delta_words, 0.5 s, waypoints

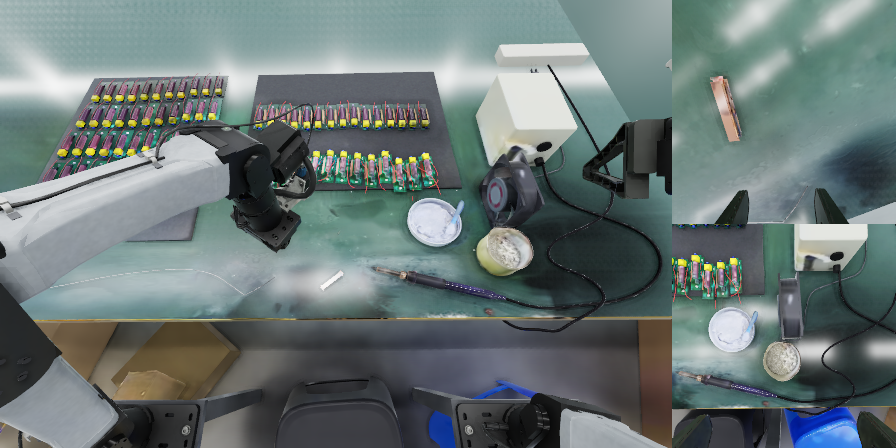R 324 269 195, 0 89 46, 100 0 0, 92. L -124 509 225, 1 100 1, 83 0 -56, 42. Camera 573, -2 90 44, 100 2 0

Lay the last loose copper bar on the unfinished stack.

R right 0 tipaway 0 L right 15 up 34 near 41 tipaway 4 cw 6 tipright 3 open 12
